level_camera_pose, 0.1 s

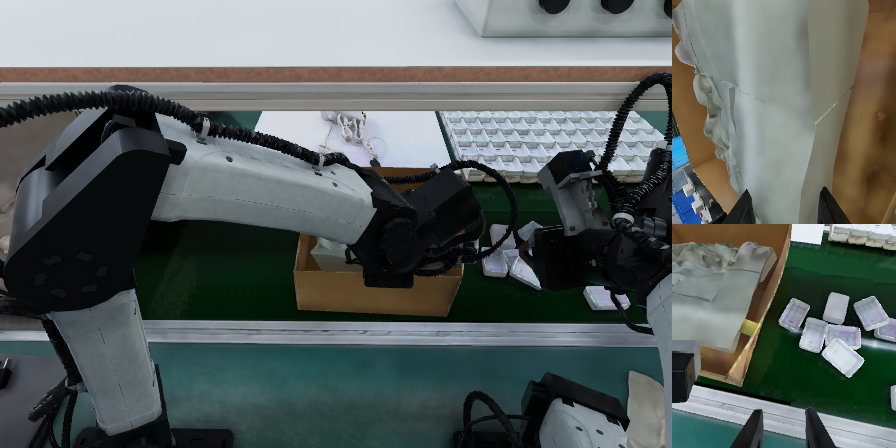R 256 377 351, -14 68 72, 98 0 18, 26. L 72 453 423, 4 74 67, -3 67 -74, 35. Camera 559, -1 68 73, 100 1 0
R564594338486568572598500518026 L518613356504574567497567426035

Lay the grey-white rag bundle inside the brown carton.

L516614355501575566495566425000
